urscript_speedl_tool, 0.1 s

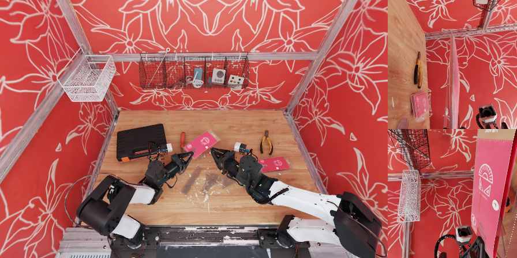R 80 651 415, -64 14 76, 9 99 -10, 18. L -19 703 433, 75 -1 66, 7 -99 -9, 9. Camera 875, -1 77 64, 100 1 0

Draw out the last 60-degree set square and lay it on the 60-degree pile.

speedl(in_tool([-0.038, 0.089, 0.046, -0.14, -0.06, -0.03]), a=5) # right
rq_move(206) # right
speedl(in_tool([0.000, 0.005, 0.000, -0.04, 0.00, 0.04]), a=5) # left
rq_move(240) # left
